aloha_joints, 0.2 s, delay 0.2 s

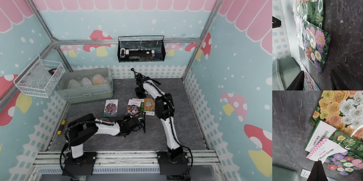R joints 24 135 120 -65 -7 94, 453 -86 72, 11 19 -98, -94 -31 -17, 0. L joints -65 110 53 2 -45 40, 282 -11 42, 81 -6 -59, -59 -5 -81, 46. Camera -119 -58 889, 62 -1 -78, -1 -100 0
[-1.138, 1.915, 0.930, 0.039, -0.778, 0.703, 0.48, 0.410, 2.355, 2.101, -1.130, -0.128, 1.649, 0.00]

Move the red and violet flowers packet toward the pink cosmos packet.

[-1.187, 1.943, 0.906, 0.186, -0.890, 0.818, 0.49, 0.429, 2.408, 2.124, -1.109, -0.138, 1.718, 0.00]
